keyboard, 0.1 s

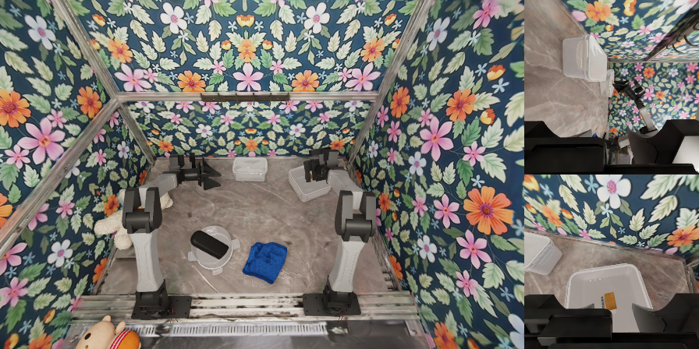R 253 816 653, -18 68 71, 97 0 24, 74. L -201 760 588, 96 18 23, 18 -98 5, 69. Camera 906, 0 77 63, 100 0 0

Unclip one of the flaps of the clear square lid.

R> a11 s8 q1
